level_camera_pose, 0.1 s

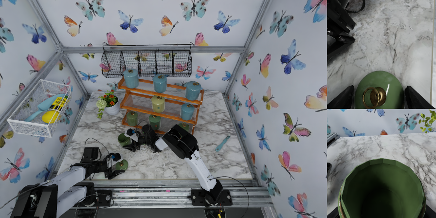R -232 839 424, -96 27 6, 7 2 100, 75. L -241 854 283, 72 63 29, 35 3 -94, 73. Camera 872, 0 78 63, 100 0 0
R442710356404527506507502600075 L440713321572563529535503406073

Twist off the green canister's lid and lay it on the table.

R443713355405530506508504600034 L442713319576560525532499405032
